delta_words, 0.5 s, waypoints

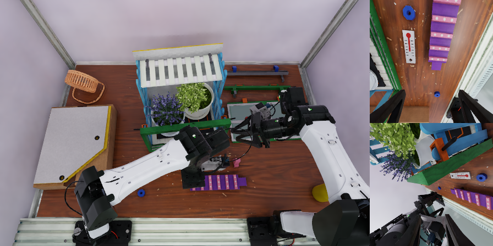R 162 654 266, -84 53 5, 49 80 -35, 37. L 14 734 166, -2 100 -3, 11 -3 -99, 83. Camera 875, -1 91 42, 100 1 0

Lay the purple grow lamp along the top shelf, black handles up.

R right 16 down 2 away 13 tipnear 17 cw 8 tipleft 8 close 1 L right 96 down 53 near 16 tipaway 2 cw 5 tipright 2 open 1
